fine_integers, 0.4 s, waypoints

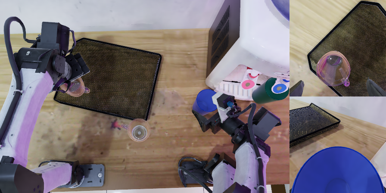R 218 -216 69, 74 55 -39, 59 -80 -1, 91. L 304 230 141, 27 15 -95, 50 -87 0, 91. Camera 32 -7 808, 28 -1 -96, -3 -100 0
21789,-21595,6940,-22414,-7324,-14861,9145,30409,22969,14107,-29251,-7785,-4676,9101

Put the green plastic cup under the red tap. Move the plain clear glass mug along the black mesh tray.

21395,-21205,6540,-22235,-7360,-14935,9180,30430,22988,13612,-29203,-7892,-4409,9138
